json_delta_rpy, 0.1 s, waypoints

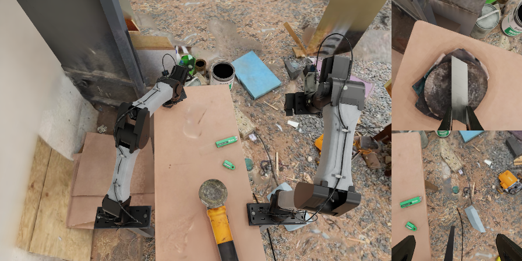R 277 -340 311, 46 0 -89, -1 -100 -1, 92. L 526 109 49, 47 13 -87, 36 -93 6, 17. Camera -167 -8 967, 49 1 -87, -2 -100 -2

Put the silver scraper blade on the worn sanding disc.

{"right": {"position": {"x": 0.1, "y": 0.2, "z": 0.2}, "rotation": {"roll": 0.0, "pitch": -0.1, "yaw": 0.0}}, "left": {"position": {"x": 0.9, "y": -2.2, "z": -1.7}, "rotation": {"roll": 0.3, "pitch": -0.6, "yaw": -0.2}, "grip": 0.00}}
